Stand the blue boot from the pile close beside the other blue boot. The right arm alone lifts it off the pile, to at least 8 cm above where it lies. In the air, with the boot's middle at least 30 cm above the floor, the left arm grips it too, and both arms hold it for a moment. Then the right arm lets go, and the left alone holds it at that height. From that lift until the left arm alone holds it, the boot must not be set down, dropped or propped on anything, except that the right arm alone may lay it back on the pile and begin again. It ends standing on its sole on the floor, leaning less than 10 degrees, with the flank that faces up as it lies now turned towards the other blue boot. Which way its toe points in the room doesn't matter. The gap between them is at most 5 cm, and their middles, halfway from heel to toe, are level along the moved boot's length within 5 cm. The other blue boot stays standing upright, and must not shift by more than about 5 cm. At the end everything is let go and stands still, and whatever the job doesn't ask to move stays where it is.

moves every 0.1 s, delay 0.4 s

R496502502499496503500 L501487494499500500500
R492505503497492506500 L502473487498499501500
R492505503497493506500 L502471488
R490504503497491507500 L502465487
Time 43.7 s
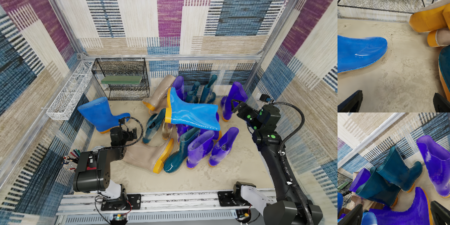C551 R589636378486523596584554500093 L433700381503544590600494500093

R487502502497489508500 L504469486496499501500
R486502503497488509500 L505466482494499501500
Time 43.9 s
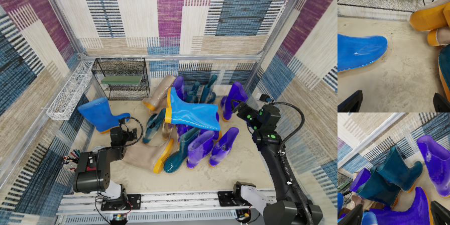C551 R588636378485523596584554500093 L433699379503545589600493500093

R485501503496487510500 L505459481495499501500
R485498502497487511500 L504460478494499501500
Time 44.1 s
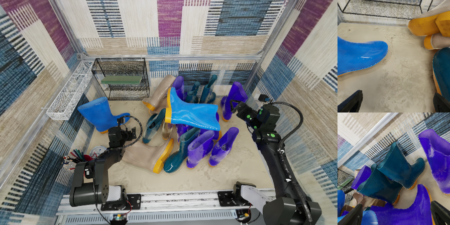C551 R587638379481525595582557502093 L433692377502544590600494501093

R485495502497486511500 L504465476492498501500
R488493500499489509500 L503479481492499501500
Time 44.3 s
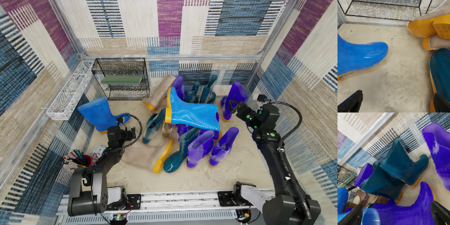C551 R586640379476526593580560504093 L434688375501545589600495501093

R488493500498489509500 L503479480493499501500
R488493500498489509500 L502477478492499501500
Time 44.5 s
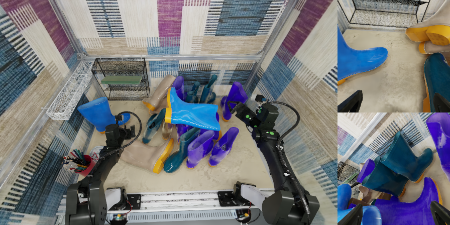C551 R584642380469527591577564507093 L435679373501544590600495501093

R487494501497488510500 L504466475494499501500
R490495500498490508500 L503468481497499501500
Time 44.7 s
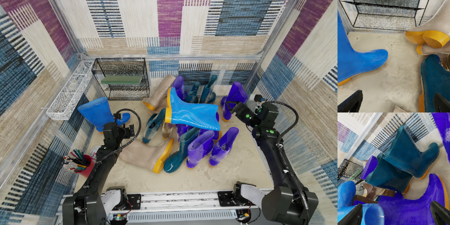C551 R582642380463528589573568509093 L435673370500546589600496502093

R490494499497490508500 L503470480496499501500
R490493499497489509500 L502473477494499501500
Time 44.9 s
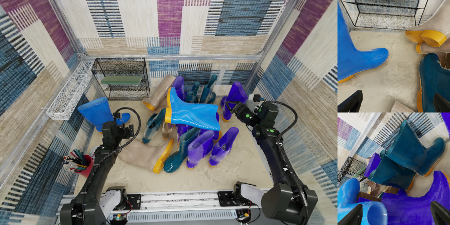C551 R581643380458528586569571511093 L435671367499549587600497502093

R489494500496488510500 L503465474494499501500
R491495499497491509500 L503470479497499500500
